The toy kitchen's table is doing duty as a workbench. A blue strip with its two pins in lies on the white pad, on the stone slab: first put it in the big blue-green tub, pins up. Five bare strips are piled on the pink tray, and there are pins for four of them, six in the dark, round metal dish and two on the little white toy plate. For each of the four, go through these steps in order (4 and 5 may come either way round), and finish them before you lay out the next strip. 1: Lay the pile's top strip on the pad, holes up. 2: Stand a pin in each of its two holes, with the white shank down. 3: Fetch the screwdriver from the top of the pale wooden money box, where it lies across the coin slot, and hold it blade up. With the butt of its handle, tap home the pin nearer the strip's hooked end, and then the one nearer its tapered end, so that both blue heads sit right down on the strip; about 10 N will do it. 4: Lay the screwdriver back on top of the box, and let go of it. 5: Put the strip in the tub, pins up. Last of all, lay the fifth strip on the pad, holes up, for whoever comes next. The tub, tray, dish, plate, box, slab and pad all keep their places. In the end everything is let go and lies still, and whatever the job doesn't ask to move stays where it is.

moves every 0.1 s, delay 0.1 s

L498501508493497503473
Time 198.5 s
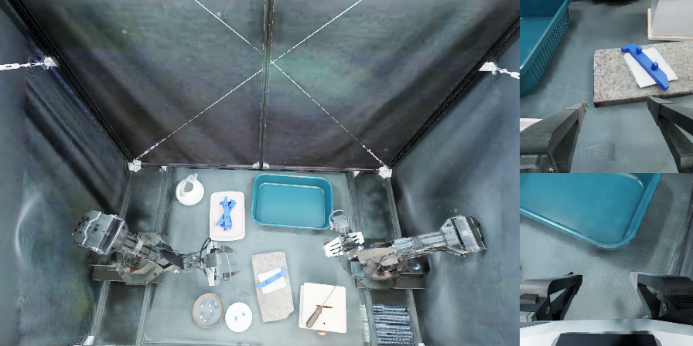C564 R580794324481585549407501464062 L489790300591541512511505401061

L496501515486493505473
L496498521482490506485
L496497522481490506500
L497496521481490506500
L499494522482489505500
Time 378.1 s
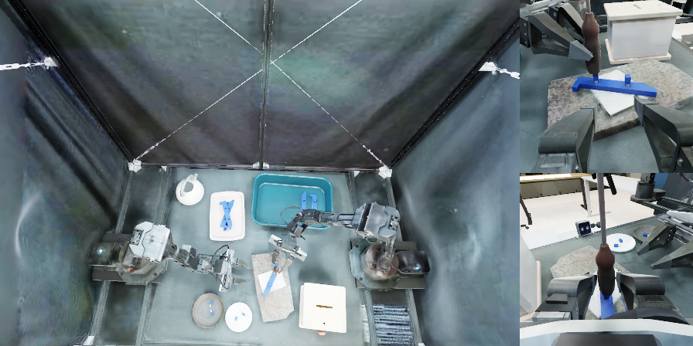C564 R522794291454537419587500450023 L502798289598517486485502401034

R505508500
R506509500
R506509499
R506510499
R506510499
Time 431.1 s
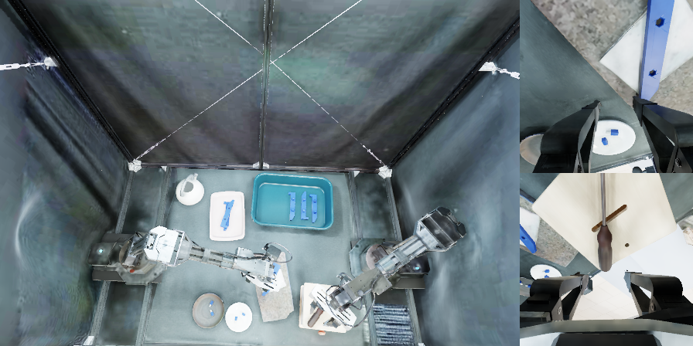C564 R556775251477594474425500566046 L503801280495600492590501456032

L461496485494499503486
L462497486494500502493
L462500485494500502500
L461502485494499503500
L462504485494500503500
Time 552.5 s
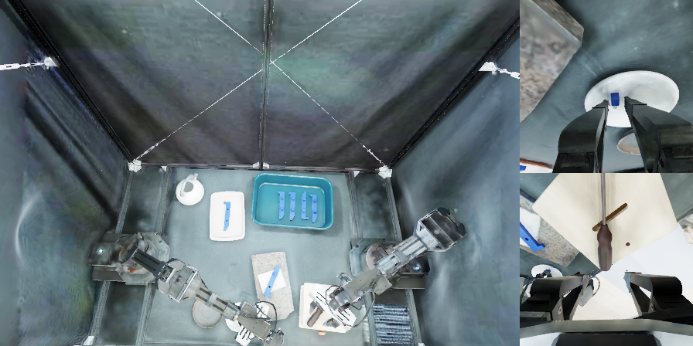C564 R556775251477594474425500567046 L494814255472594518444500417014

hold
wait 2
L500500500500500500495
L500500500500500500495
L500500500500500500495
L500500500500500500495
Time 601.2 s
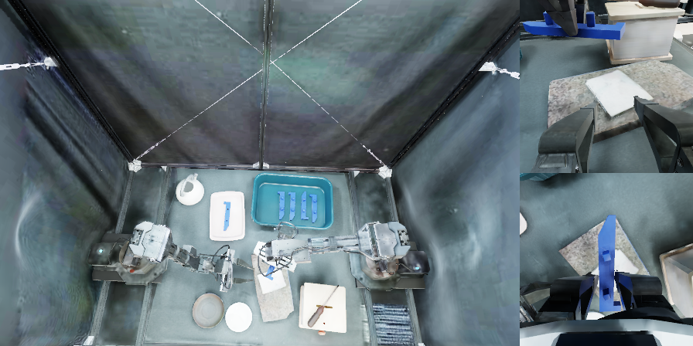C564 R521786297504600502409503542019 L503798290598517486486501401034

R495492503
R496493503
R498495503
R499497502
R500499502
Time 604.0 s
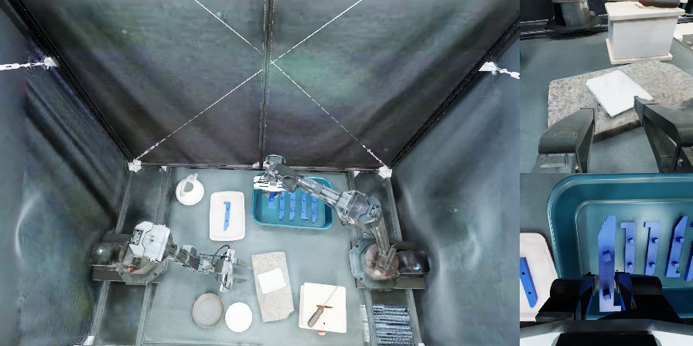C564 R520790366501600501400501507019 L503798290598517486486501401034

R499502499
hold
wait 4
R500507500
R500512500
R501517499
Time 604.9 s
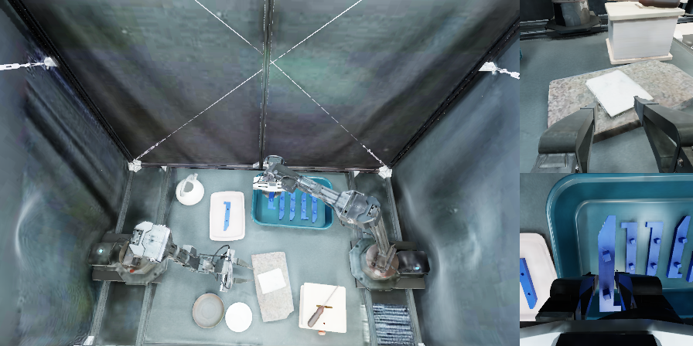C564 R519792366501600501400500507019 L503798290598517486486501401034

R502521498
R503521498
R503521498
R503521497
R503521498
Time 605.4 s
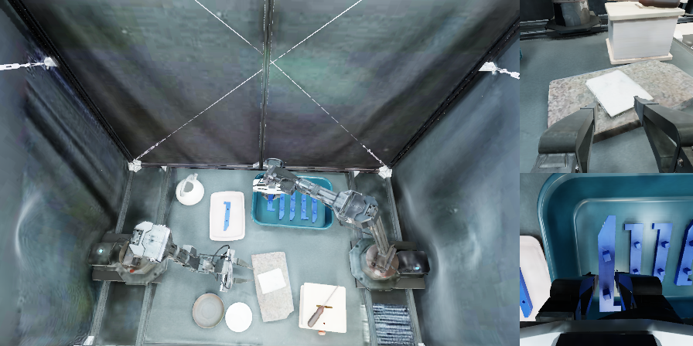C564 R519799366500600501400500507019 L503798290598517486486501401034

R503520497
R503521497
R503521497
R503521497
R503521497
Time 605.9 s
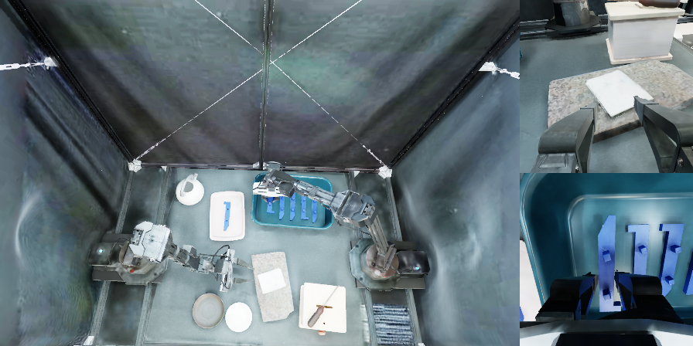C564 R519806366500600501400500507019 L503798290598517486486501401034

R503521497
R503521496
R503520496
R503514496
R503509496
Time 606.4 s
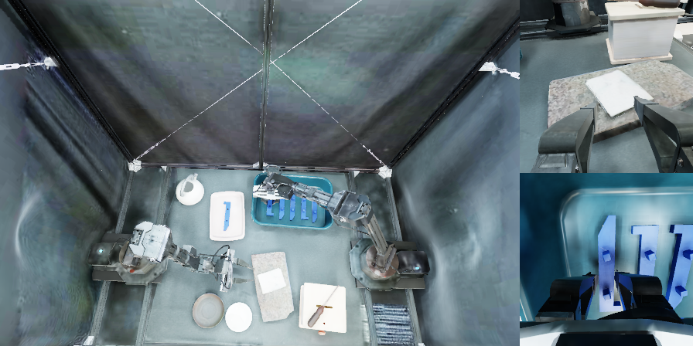C564 R519813366500600501400500507019 L503798290598517486486501401034

R504505497
R504503497
R504503497
R502502497
R502501498500500500514
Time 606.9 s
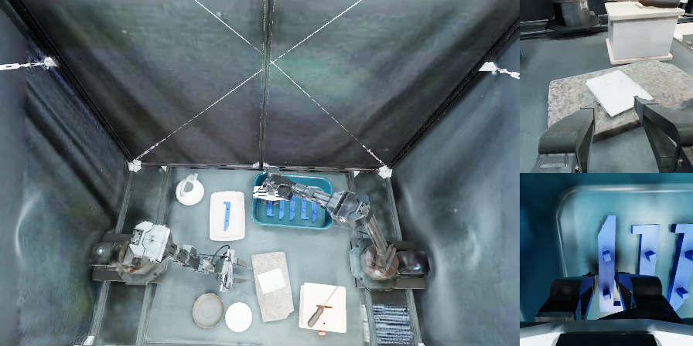C564 R520814366501600501400501507019 L503798290598517486486501401034

R502502498500500500512
R501500499500500500509
R499498500
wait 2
R499478499
R500458499
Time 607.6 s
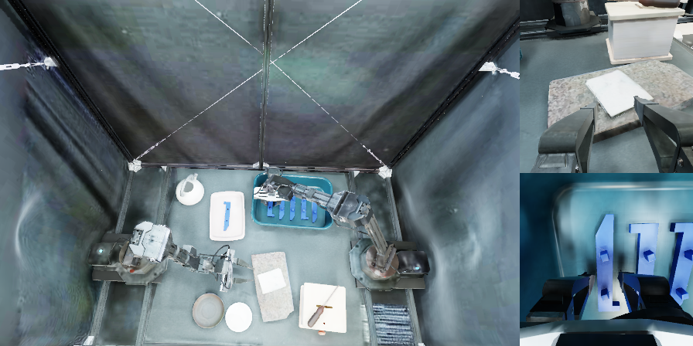C564 R521815365503600500400503507029 L503798290598517486486501401034

R501440498501500501517
R503432499501500503517
R510434495501500503510
R517437492502500503500
R524440489502501503500
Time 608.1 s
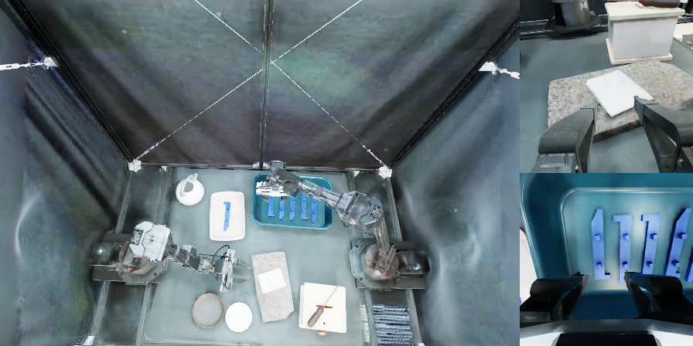C564 R525791362503600500400503506046 L503798290598517486486501401034

R530446485
R533450484
R533451483
R533452483
R534453483
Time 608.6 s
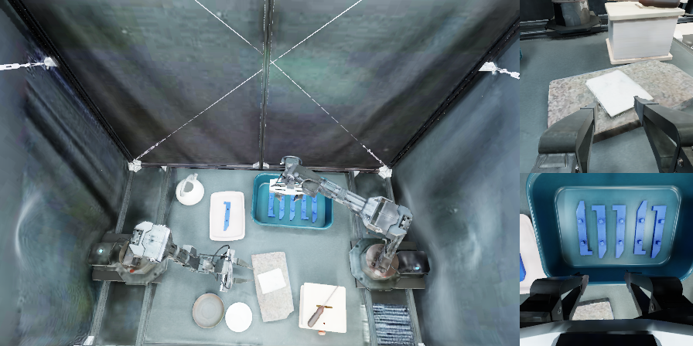C564 R538770354501600501400501506046 L503798290598517486486501401034

R523469490
R512485497
R504497502
R503499503
R503499504
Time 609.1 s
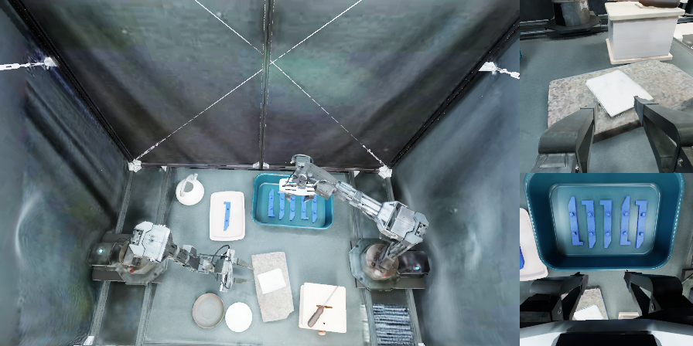C564 R543762350501600501400501506046 L503798290598517486486501401034

R502498504
R501498503
R501499502
R500499502
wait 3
L495497511496496506500
L491493522493492511500
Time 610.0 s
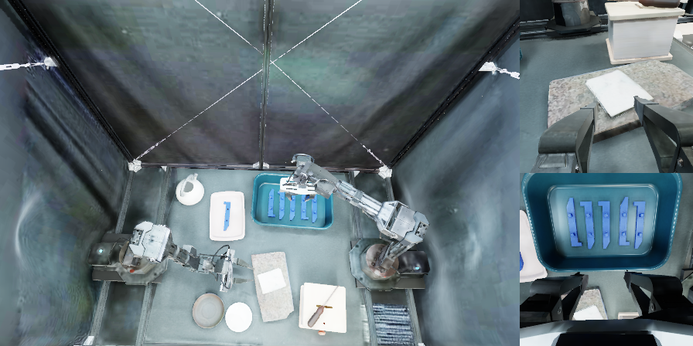C564 R543762351501600501400501507046 L503798290597519486486500401034

L488490531490489514500
L487490534489487514500
L486492534489487514500
L486493532489487514500
L486494533489486514500
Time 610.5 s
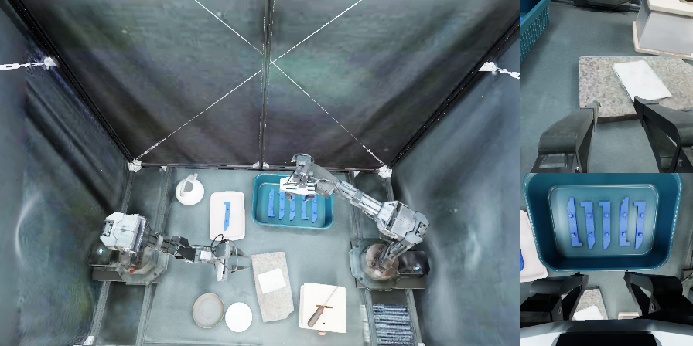C564 R543762351501600501400501507046 L497795303592538499507481402034

L486495532489486513500
L487496532489485512500
L488496531489485512500
L491494530489485511500
L492494530490485511500
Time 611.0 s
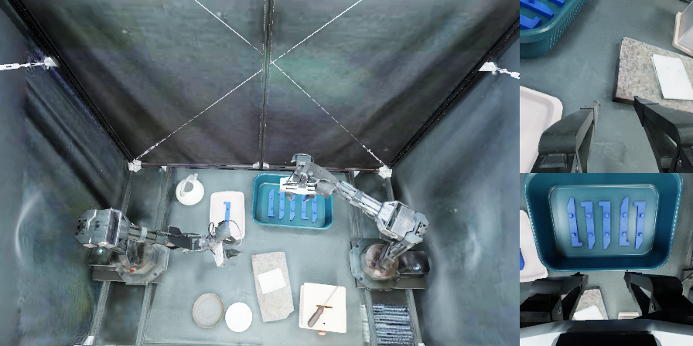C564 R543762351501600501400501507046 L489795316581557510534468412034

L493495529491485511500
L493496528490485511500
L493498527490485511500
L493498527490484511500
L494499527491484511500
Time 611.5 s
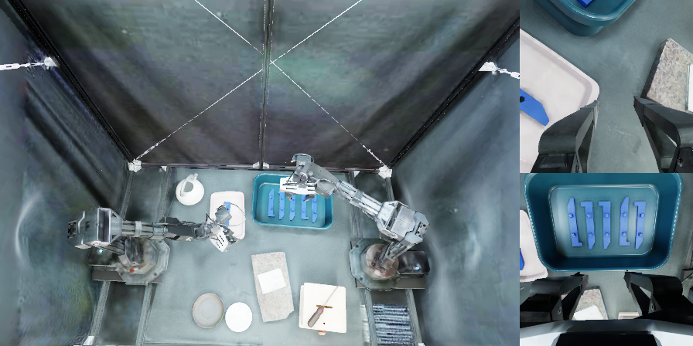C564 R543762351501600501400501507046 L483796328565574516560462430034

L494501527493486512500
L495503525493487513500
L494506523491486513500
L494506522491486513500
L494507522491485514500
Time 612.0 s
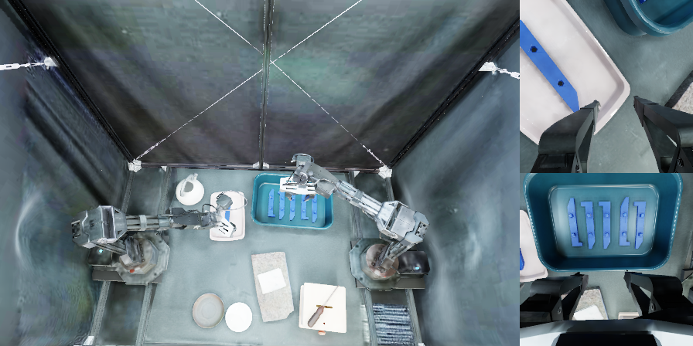C564 R543762351501600501400501507046 L479798337546587518580468450034

L495508521491485514500
L495509521491486514500
L494509521491486514500
L494508521491486514500
L495508519492487513500
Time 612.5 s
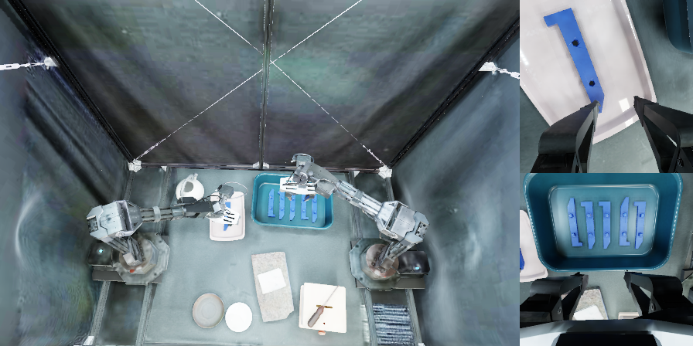C564 R543762351501600501400501507046 L475803344522597511595481474034

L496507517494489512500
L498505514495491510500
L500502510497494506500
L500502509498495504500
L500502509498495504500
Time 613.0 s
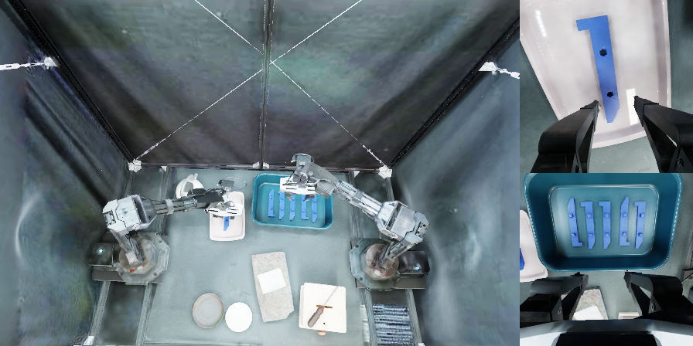C564 R543762351501600501400501507046 L473806348508600505599493487034

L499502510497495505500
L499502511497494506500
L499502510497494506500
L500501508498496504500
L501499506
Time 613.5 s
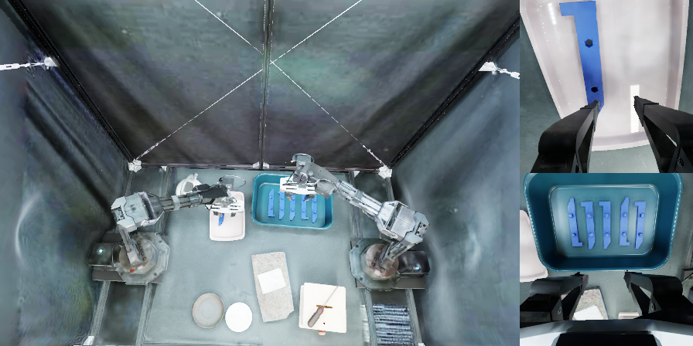C564 R543762351501600501400501507046 L471808351499600500600501494034

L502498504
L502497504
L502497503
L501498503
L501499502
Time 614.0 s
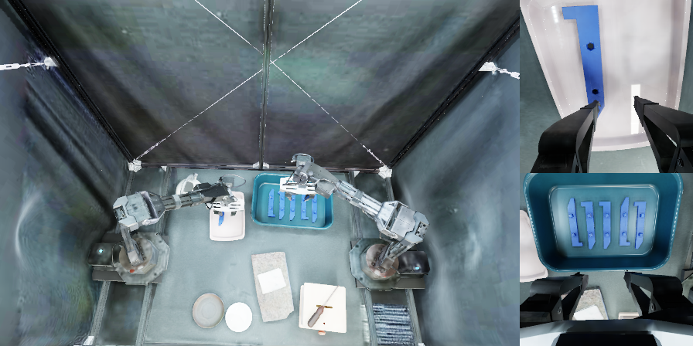C564 R543762351501600501400501507046 L472807352499600500600501495034

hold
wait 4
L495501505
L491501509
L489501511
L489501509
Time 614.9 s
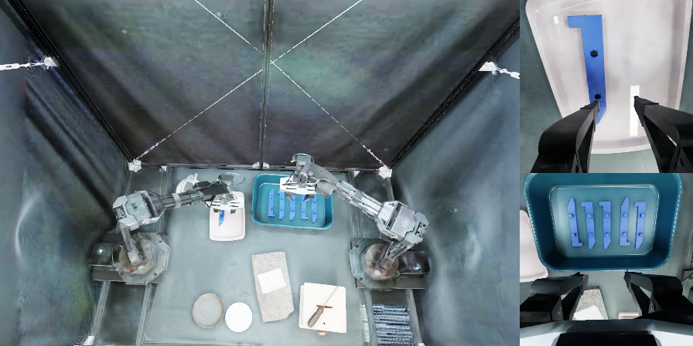C564 R543762351501600501400501507046 L470807355499600501600501496034

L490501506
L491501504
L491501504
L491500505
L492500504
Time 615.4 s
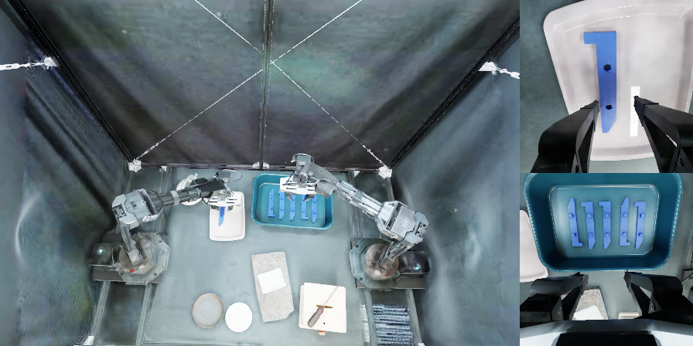C564 R543762351501600501400501507046 L467808358499600500600501496034

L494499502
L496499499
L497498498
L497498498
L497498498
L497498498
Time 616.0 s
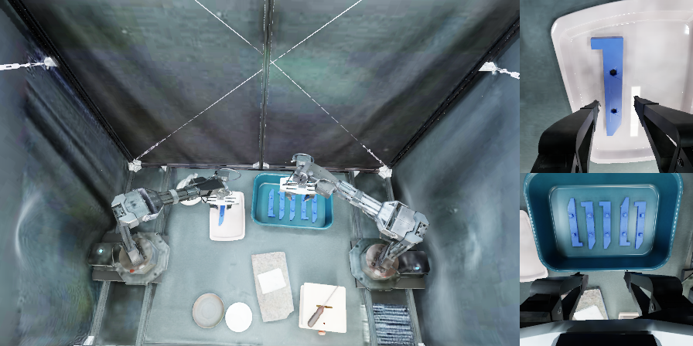C564 R543762351501600501400501507046 L466808358499600500600501496034

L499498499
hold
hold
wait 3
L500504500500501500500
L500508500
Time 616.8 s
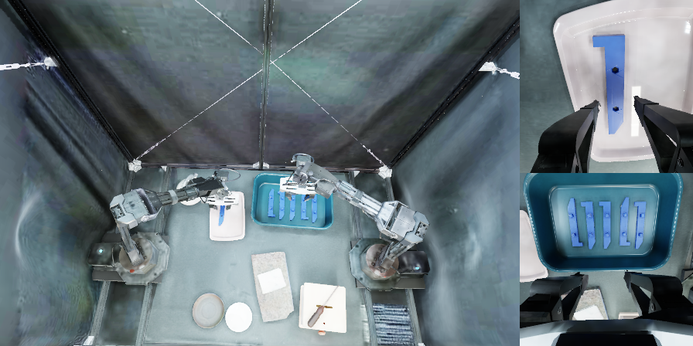C564 R543762351501600501400501507046 L466808358499600501600501495034

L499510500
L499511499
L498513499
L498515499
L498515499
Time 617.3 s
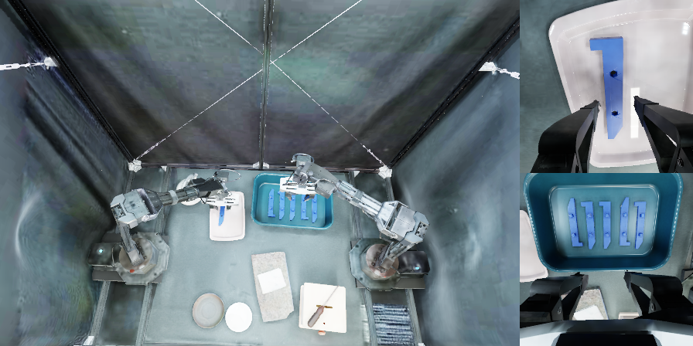C564 R543762351501600501400501507046 L466810358501600502600499495034

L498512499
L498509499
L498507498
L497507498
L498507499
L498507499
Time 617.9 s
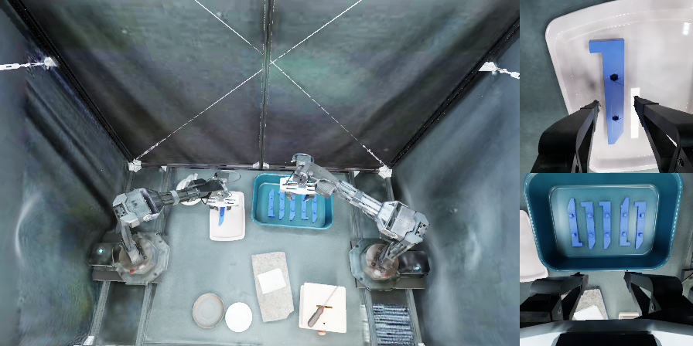C564 R543762351501600501400501507046 L466812358500600501600500495034

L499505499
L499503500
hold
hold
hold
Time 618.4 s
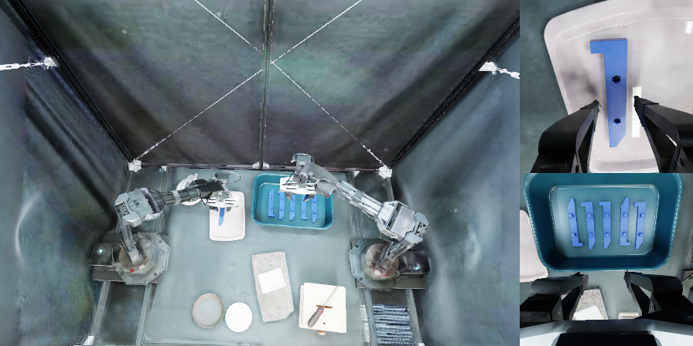C564 R543762351501600501400501507046 L466813358499600501600501495034

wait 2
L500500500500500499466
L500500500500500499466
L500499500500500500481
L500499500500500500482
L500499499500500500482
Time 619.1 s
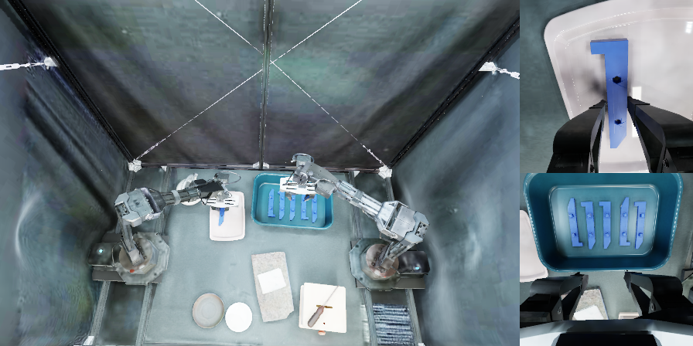C564 R543762351501600501400501507046 L466813358500600501600501495019

L501499500500500500482
L501492500
L500485499
L502479500
L505474502
L512475490502502497490
L518477478502504497490
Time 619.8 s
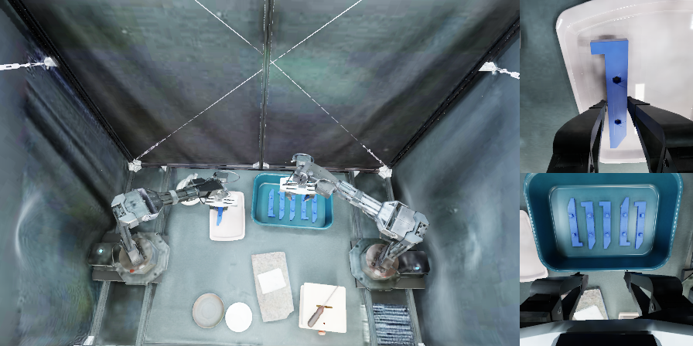C564 R543762351501600501400501507046 L464808357497600499600503495019

L523479467501506498490
L519484474501505498490
L519484475501504498490
L520484473501504498490
L524482466502506497490
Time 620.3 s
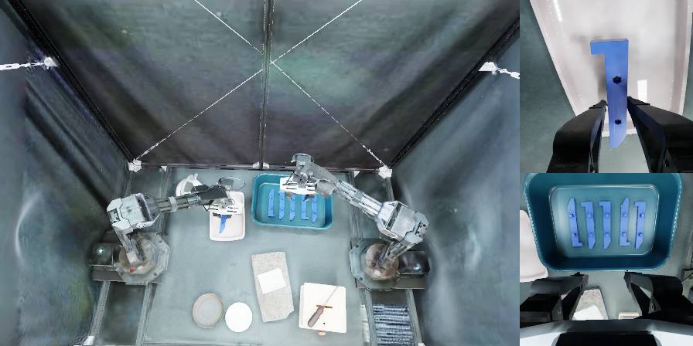C564 R543762351501600501400501507046 L470803345497600499599503488019

L521485475502505497490
L521486475501504497490
L522486473501504498490
L526486466501505498490
L521490473501505498490
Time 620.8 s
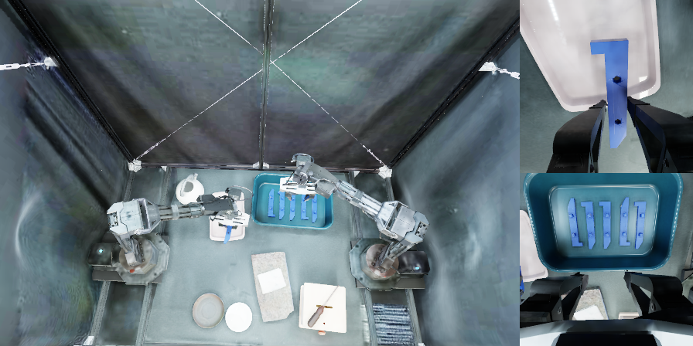C564 R543762351501600501400501507046 L478799333498600500598502481019

L521493474500504498490
L522495472500504499490
L527495465500505499490
L521496472500505499490
L521497474500504499490
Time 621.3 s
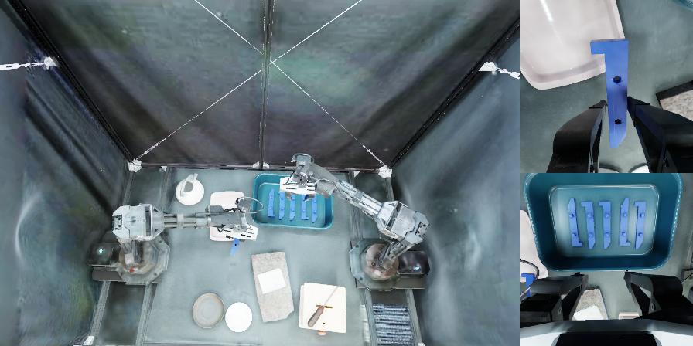C564 R543762351501600501400501507046 L486797321499600500597501474019

L524498472500504499490
L528499466500505499490
L522499472500505499490
L522499474500504499490
L526499473500504499490
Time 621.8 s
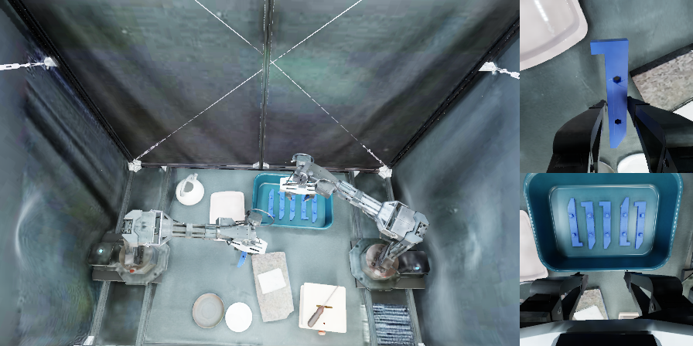C564 R543762351501600501400501507046 L495798311498600500595502469019

L530500467500505499490
L522498473500504498490
L522500473500504498490
L527501473500504498490
L532502469500505499490
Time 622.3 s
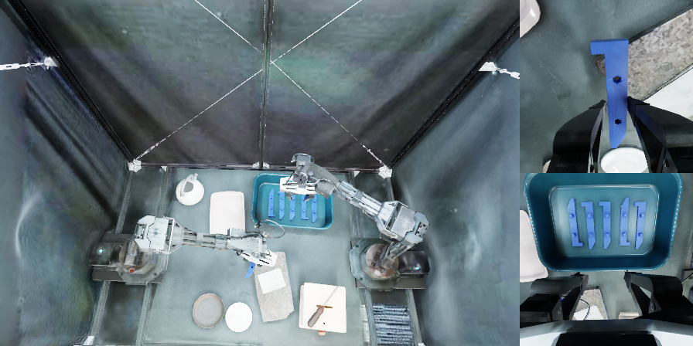C564 R543762351501600501400501507046 L504799301498600501593502463019

L523499475500504499490
L523500475500504498490
L524502477500504498490
L525502476500504498490
L521501477500504499490
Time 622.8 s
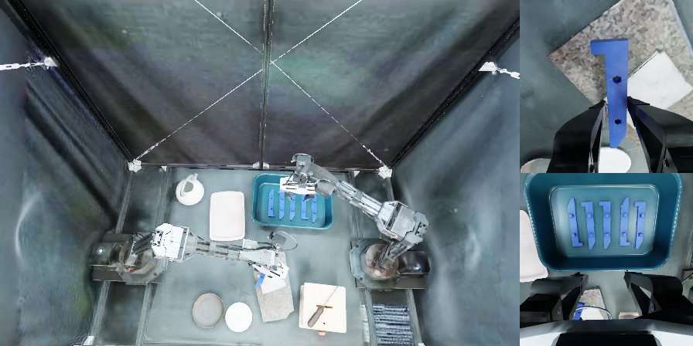C564 R543762351501600501400501507046 L514802292498600501590502457019

L517499481500503498490
L514500486
L511501489
L507500492
L506499493
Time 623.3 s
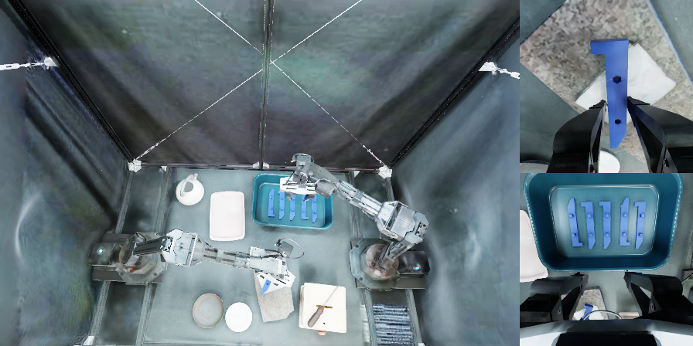C564 R543762351501600501400501507046 L518805287498600501589503455019

L507500493
L507500493
L506500493
L505501494
L504501494
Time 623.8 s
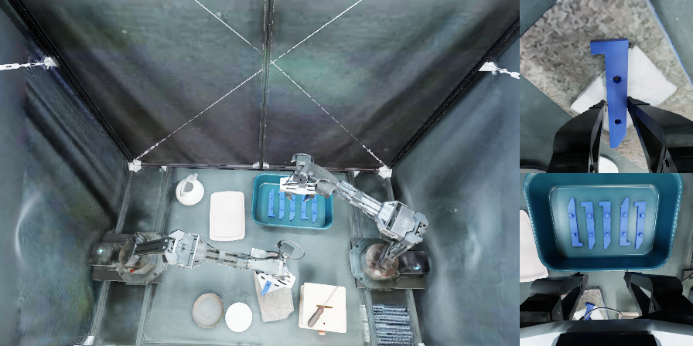C564 R543762351501600501400501507046 L519808287498600501589502455019

L503499495
L502498495
L501498495
L501498495
L501498495
L501498495
L501498496
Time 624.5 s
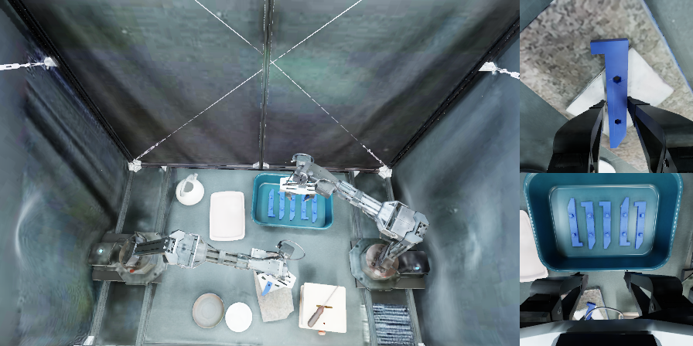C564 R543762351501600501400501507046 L520808287499600501590501455019

L501498497
L501498497
L500498498
L501498499
L501498500
